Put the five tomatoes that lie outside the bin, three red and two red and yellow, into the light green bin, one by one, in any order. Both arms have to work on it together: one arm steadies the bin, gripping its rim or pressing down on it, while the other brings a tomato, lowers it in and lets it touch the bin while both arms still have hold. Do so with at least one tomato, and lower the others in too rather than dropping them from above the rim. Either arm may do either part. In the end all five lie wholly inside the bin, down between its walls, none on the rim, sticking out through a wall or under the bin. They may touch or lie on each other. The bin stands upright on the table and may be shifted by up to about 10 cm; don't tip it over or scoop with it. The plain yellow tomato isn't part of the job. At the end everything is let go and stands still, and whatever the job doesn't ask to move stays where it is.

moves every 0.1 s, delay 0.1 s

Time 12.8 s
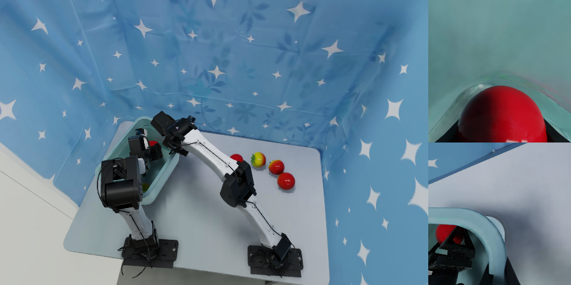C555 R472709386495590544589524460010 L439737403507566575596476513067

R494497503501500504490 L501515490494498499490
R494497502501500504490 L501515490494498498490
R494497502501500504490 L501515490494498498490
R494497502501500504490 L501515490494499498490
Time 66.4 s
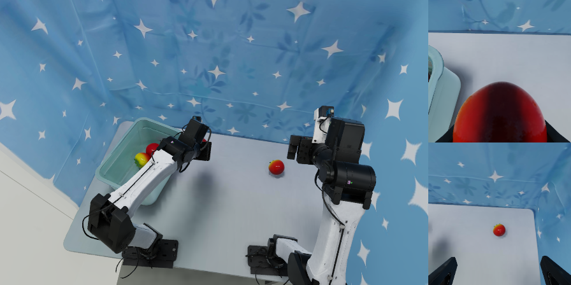C555 R573642346509564576599499489094 L491693375518581557598491482067

L446476505494516497490
L447481503494518497490
L449495502493519497490
L452507502491521496490
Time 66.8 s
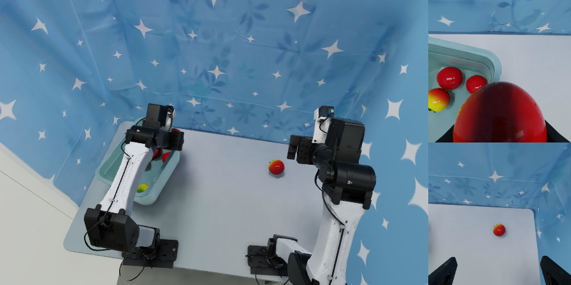C555 R573642346509564576599499489094 L468686379521583552597488479067

L455522500491521496490
L458528498492521495490
L473538490493522494490
L484546486494521494490
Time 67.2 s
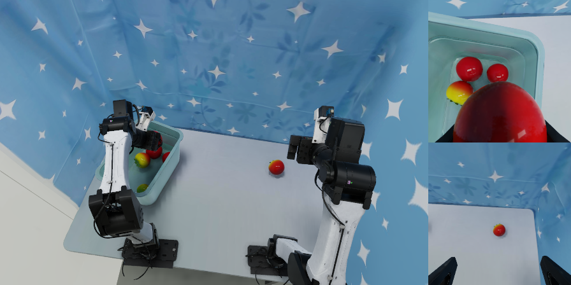C555 R573642346509564576599499489094 L448694379528588540594483470067

L498557482495519495490
L505564482495516496490
L506565492498513498490
L504564502501509500490
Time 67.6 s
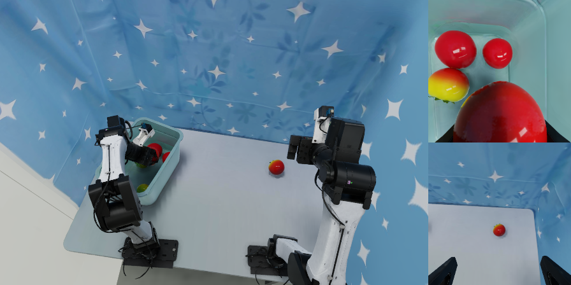C555 R573642346509564576599499489094 L445713371536590525588477459067

L503558510503506501490
L503553514504504502490
L503539516505503502490
L504530515504503502490
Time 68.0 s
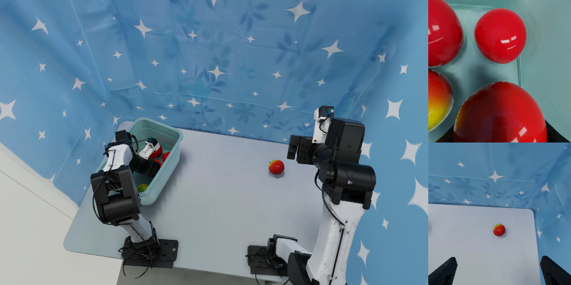C555 R573642346509564576599499489094 L446732370536591521586476455067

L504519512504502501490
L504514509
L504510505501500499514
L503508503499500499513
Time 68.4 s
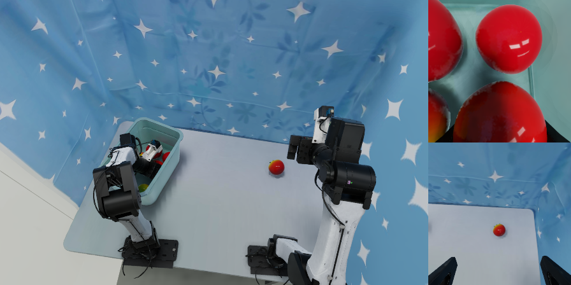C555 R573642346509564576599499489094 L447738373535591525586481452067

L504507501498500499512
L504506499497500498500
L502496498497499498500
L500487497497498498500
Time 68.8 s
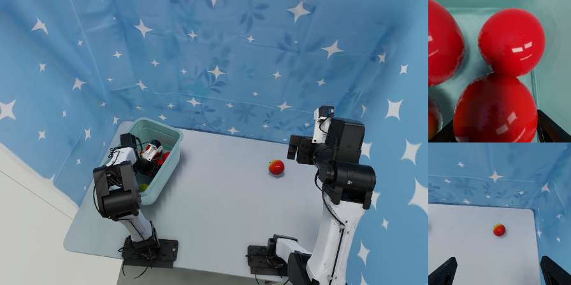C555 R573642346509564576599499489094 L447738373534590526585482451078

L498468498498498498505
L497451499499498499505
L499433499
L502425496
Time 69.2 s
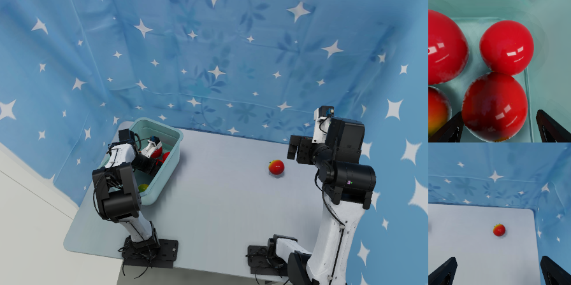C555 R573642346509564576599499489094 L446730374534590526585481452083

L509425491497501498500
L516429488495502498500
L526434486494504498500
L536436485495506498500
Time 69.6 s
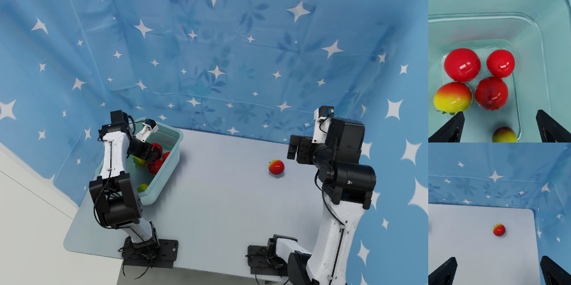C555 R573642346509564576599499489094 L447706377533590530585485450083

L548446484496508498500
L555456485497509498500
L563472486498510499500
L566481490500510499500
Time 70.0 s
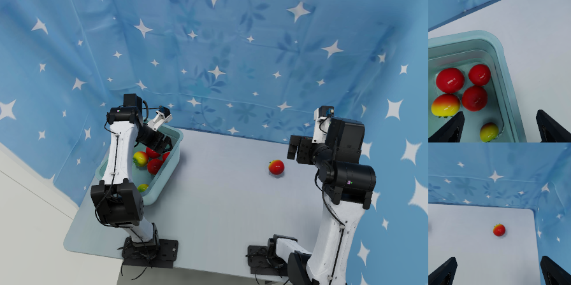C555 R573642346509564576599499489094 L463689376537589526578485439083

L566491494502508499500
L565495499505506499500
L564500504508503498507
L565505506509501498507
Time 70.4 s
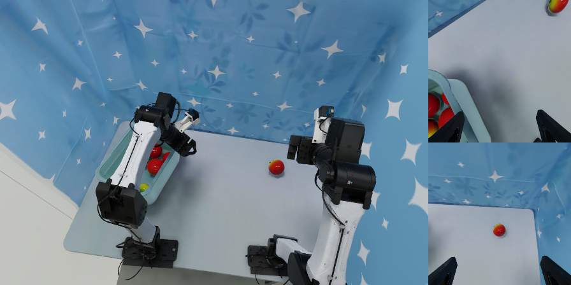C555 R573642346509564576599499489094 L486688372540589520567486427084

L565510507510499497507
L565510511511498496500
L566512513511496495500
L567514515511495494500
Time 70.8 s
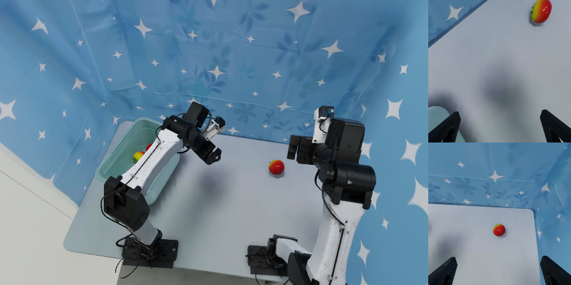C555 R573642346509564576599499489094 L508692369543587524562491422092

L568519516510494494500
L569520516510494494500
L569520517509494494500
L569519516509494493500
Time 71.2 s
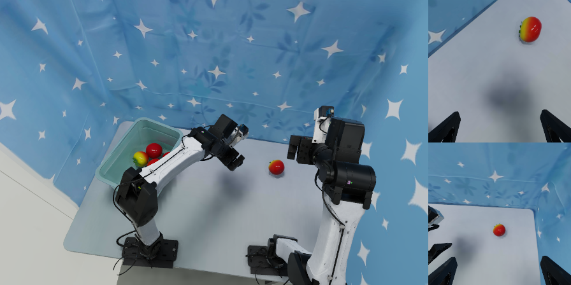C555 R573642346509564576599499489094 L529700369545584529561495421092

L570518516509494493500
L572513517509495492500
L573508518509496491500
L572509518509497491500
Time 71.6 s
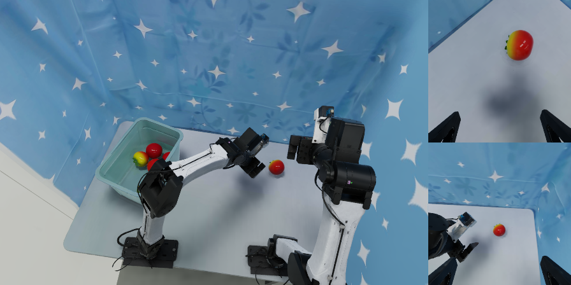C555 R573642346509564576599499489094 L550712369546583533561498421092

L564511516507498492500
L557514514505498494500
L541512513504498495500
L530509512504498495500
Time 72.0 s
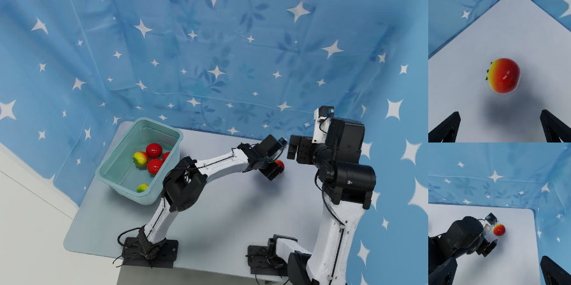C555 R573642346509564576599499489094 L568719371549580535560499420092

L517502510503498496500
L513496509503498496500
L512492508503498496500
L510492507503498496500
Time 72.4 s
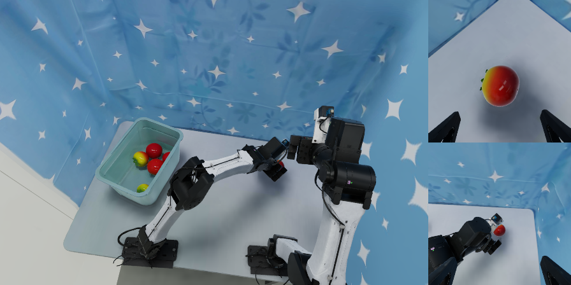C555 R573642346509564576599499489094 L572722373549579536560499420092

L509494506502498496500
L509496506502498497500
L508496505502499497500
L506498503
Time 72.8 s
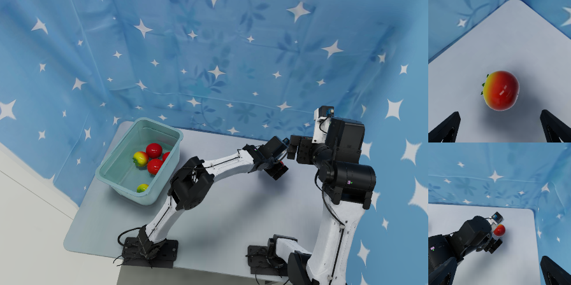C555 R573642346509564576599499489094 L573721374551578538561499421092

L502500501
hold
hold
L499502499
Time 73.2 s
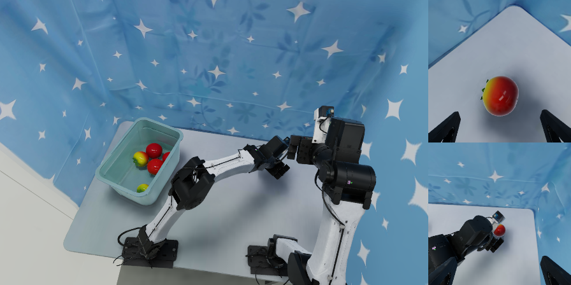C555 R573642346509564576599499489094 L574720374552576539561499421092

L499502499
L499502499
L499502499
L499502499
L499502499
L499502499
L499502499
L499502499
L499502499
L499502499
L499502499
L499502499
L499502499
L501509502
L503516504
L508530507
L511538510
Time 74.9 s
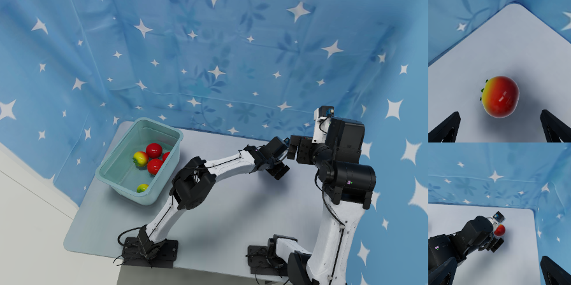C555 R573642346509564576599499489094 L575723375551577539561499421092

L513541511
L514538512
L513525512502500497500
L513513512502500496500
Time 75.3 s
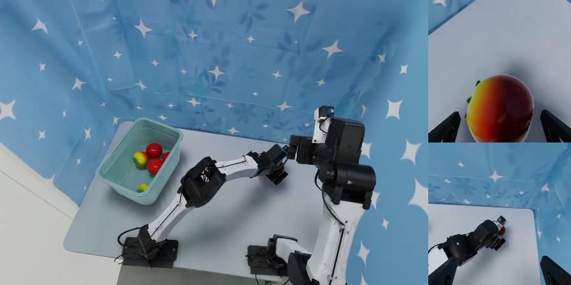C555 R573642346509564576599499489094 L577739376548579537561499421092

L511498511503500495500
L510490510503500495500
L507491508502500496500
L506491507502500497500
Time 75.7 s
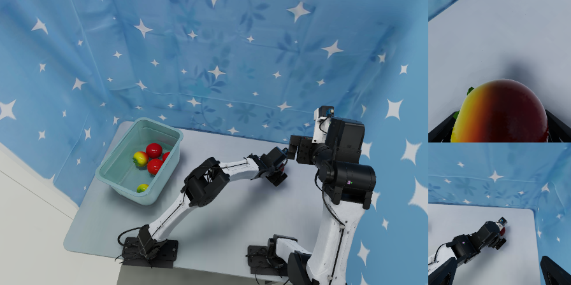C555 R573642346509564576599499489094 L579743377549579537561500421092

L506491507501500497500
L506491507501500497500
L505493506501500497460
L503496502501500498460
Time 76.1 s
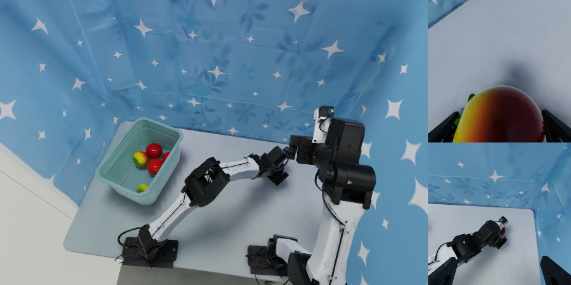C555 R573642346509564576599499489094 L580742378550577538561499421084

L501499501500500499460
L501500501500500500460
L501500501500500500460
L500500501500500500460
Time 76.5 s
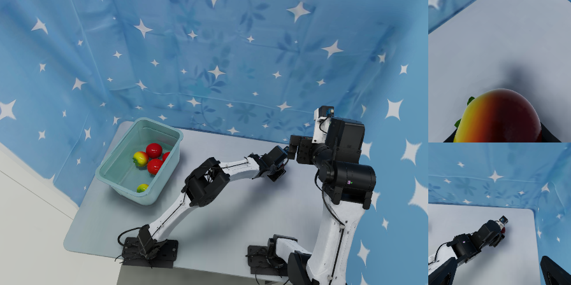C555 R573642346509564576599499489094 L581741378551577539561499421056

L496493499500500500460
L491487498
L478476497500498500490
L464466496500496501490
L447454498500493501490
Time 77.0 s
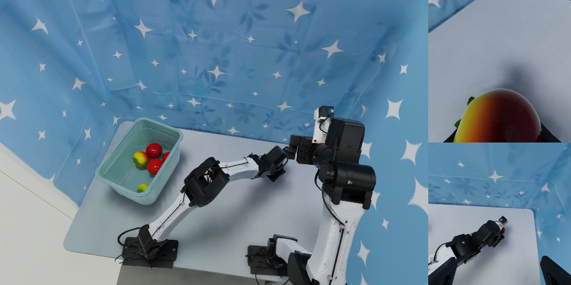C555 R573642346509564576599499489094 L578741378550578538561499421056

L440443502501491499490
L434442503501490499490
L431447502501489499490
L429454500500489501490
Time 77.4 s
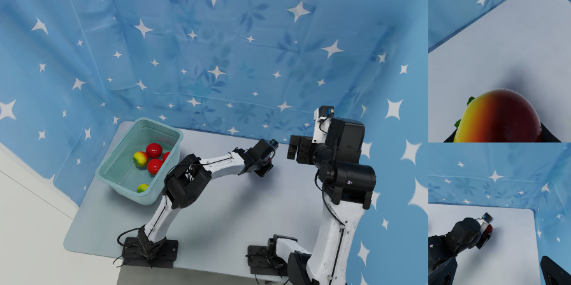C555 R573642346509564576599499489094 L561727378548577542567499426056

L427460498499489503490
L427461497499489503490
L426461495499489503490
L426462493499489504490
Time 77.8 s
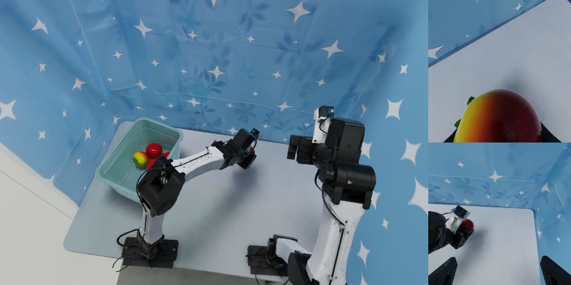C555 R573642346509564576599499489094 L541714380543577547575499434056

L426463492499490504490
L431468491498491504490
L435474490497493505490
L449483488497495505490
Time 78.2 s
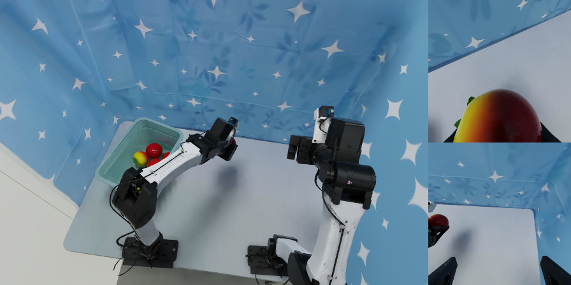C555 R573642346509564576599499489094 L520700382537576553583499444056

L460489487496497505490
L476495487497500504490
L486497488498501503490
L492496490
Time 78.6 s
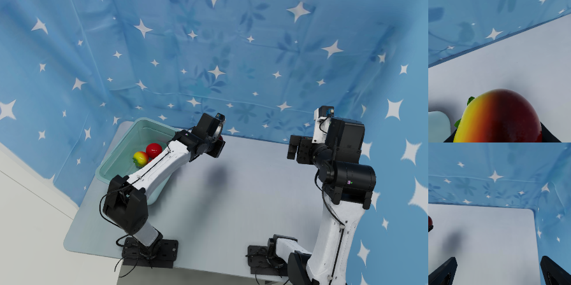C555 R573642346509564576599499489094 L509697382531579553586501448056

L494494491
L495494491
L495493492
L496494493
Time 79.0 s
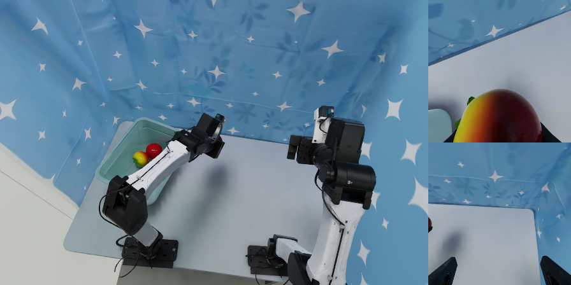C555 R573642346509564576599499489094 L508697381531579553585502448056

L497499495
L498503497
L499506498
L499504499
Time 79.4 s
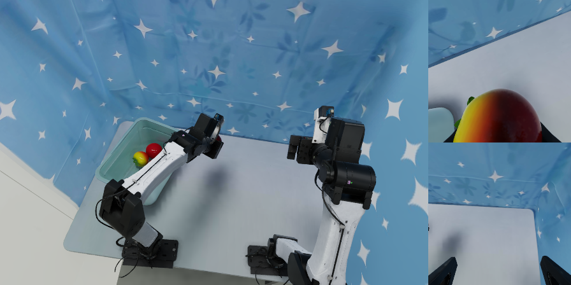C555 R573642346509564576599499489094 L508695379531579553585502447056

L500502500
hold
hold
L491498501499499500490
L482496500
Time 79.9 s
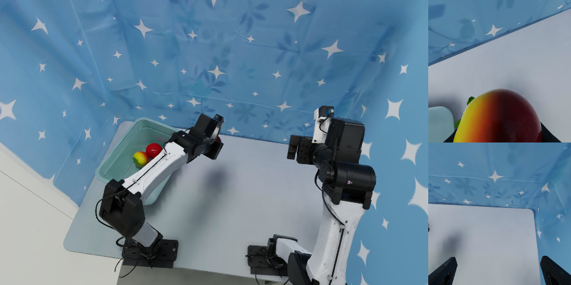C555 R573642346509564576599499489094 L507696379531579553585502447056

L464490500497497501490
L452484498496496502490
L440480496495496502490
L436476494495496503490
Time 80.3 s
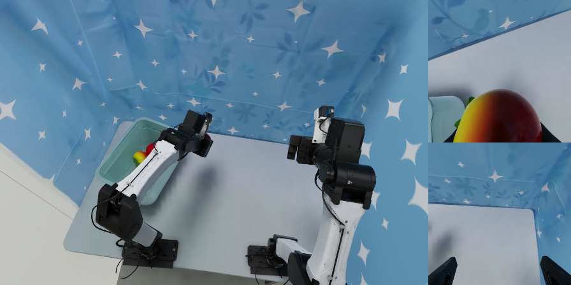C555 R573642346509564576599499489094 L495694380527582551588501452056

L435477493495497503490
L436480490495498503490
L436492488494498503490
L436500487493498503490
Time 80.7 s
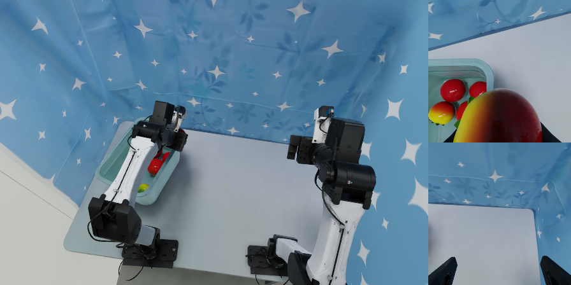C555 R573642346509564576599499489094 L471689380519585549592502461056

L442515485493499503490
L447526485494499502490
L456542484494499502490
L462551485495499502490
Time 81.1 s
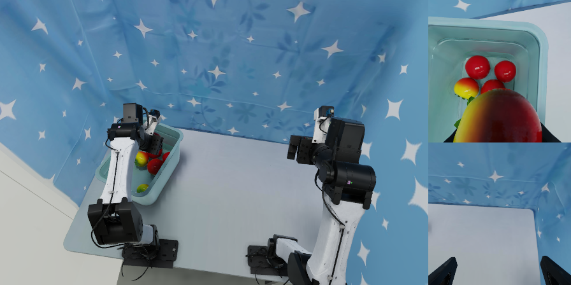C555 R573642346509564576599499489094 L449695376513589543595501469056

L467553490498499502490
L468552494500499503490
L469551497502498504490
L469552498503497504490
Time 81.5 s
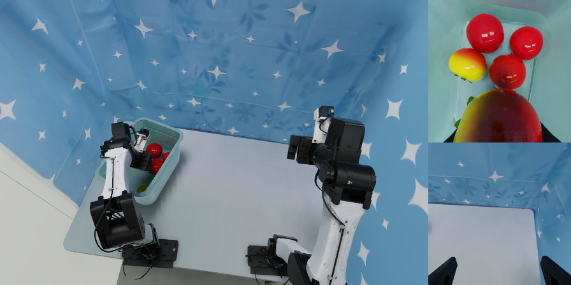C555 R573642346509564576599499489094 L437715368510593534596500474056

L473551502503498504490
L475549505503498504490
L483538511503499504490
L487528513504500503490
